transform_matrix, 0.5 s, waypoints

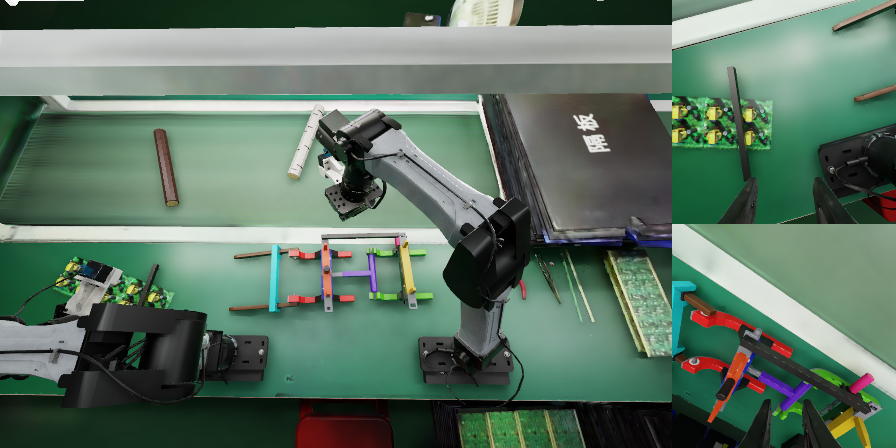R 283 -10 153, -12 13 -98, 52 -83 -17, 24. L 64 423 167, 37 -13 -92, -26 -96 2, 41. Camera 3 5 773, 38 2 -92, 1 -100 -2
right matrix: 0.843 0.525 -0.120 0.283 0.537 -0.833 0.129 -0.010 -0.033 -0.174 -0.984 0.153; gripper: 0.024
left matrix: 0.890 -0.264 0.370 0.064 -0.234 -0.964 -0.125 0.423 0.390 0.025 -0.920 0.167; gripper: 0.041

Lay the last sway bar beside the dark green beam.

right matrix: 0.938 0.330 -0.110 0.294 0.347 -0.912 0.221 0.014 -0.028 -0.245 -0.969 0.148
left matrix: 0.877 -0.193 0.441 0.039 -0.194 -0.980 -0.042 0.471 0.440 -0.049 -0.897 0.138; gripper: 0.042
